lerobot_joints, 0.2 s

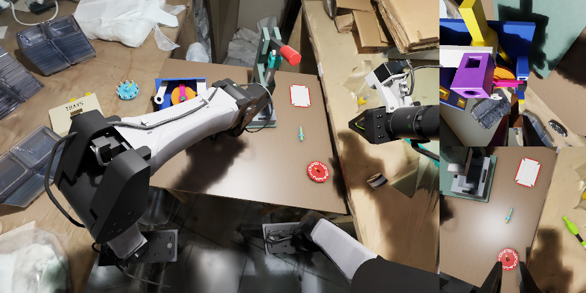R joints -37 69 74 -72 -22 -43, 242 -332 227, 51 9 -85, 18 -98 0, 19. L joints -47 110 87 -67 -52 25, 346 64 140, 58 55 -60, -70 -5 -71, 15. Camera 32 10 599, 41 -4 -91, -6 -100 1
{"right_j1.pos": -37.4, "right_j2.pos": 68.6, "right_j3.pos": 73.8, "right_j4.pos": -72.1, "right_j5.pos": -21.7, "right_j6.pos": -43.4, "right_grip.pos": 21, "left_j1.pos": -46.8, "left_j2.pos": 110.3, "left_j3.pos": 86.8, "left_j4.pos": -66.9, "left_j5.pos": -52.5, "left_j6.pos": 25.2, "left_grip.pos": 16}

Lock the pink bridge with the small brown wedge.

{"right_j1.pos": -37.4, "right_j2.pos": 68.6, "right_j3.pos": 73.8, "right_j4.pos": -72.1, "right_j5.pos": -21.7, "right_j6.pos": -43.4, "right_grip.pos": 21, "left_j1.pos": -45.4, "left_j2.pos": 113.5, "left_j3.pos": 86.6, "left_j4.pos": -65.5, "left_j5.pos": -55.0, "left_j6.pos": 26.7, "left_grip.pos": 0}
